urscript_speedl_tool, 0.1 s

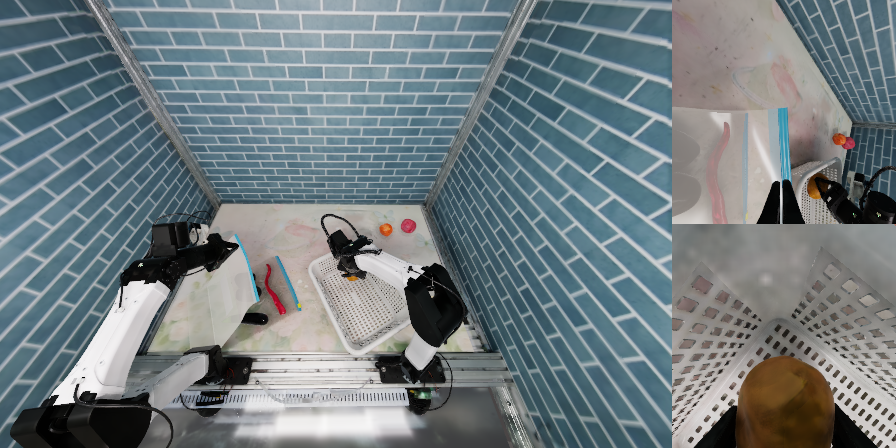R 78 725 378, 15 93 33, 92 -1 -39, 60. L -327 560 368, 36 63 69, 60 -72 35, 3. Camera 801, 0 77 64, 100 -1 0

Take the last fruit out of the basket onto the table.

speedl(in_tool([0.055, 0.028, -0.131, 0.11, 0.00, -0.25]), a=5) # right
rq_move(203) # right
speedl(in_tool([-0.039, 0.011, 0.085, 0.42, 0.01, 0.21]), a=5) # left
rq_move(255) # left
